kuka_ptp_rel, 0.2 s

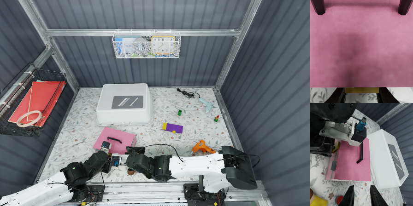R joints 81 81 48 -1 32 -30, 146 70 175, 63 61 -47, 71 -21 67, 23. L joints -51 36 12 -33 -21 -26, 160 197 38, 60 -20 -77, -31 -95 0, 43. Camera -133 -60 867, 64 0 -77, -2 -100 -1

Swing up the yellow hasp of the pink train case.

R: GRIP(22.3)
L: PTP_REL {A1 0.06, A2 -0.02, A3 -0.02, A4 0.10, A5 -0.07, A6 0.01}
L: GRIP(36.1)
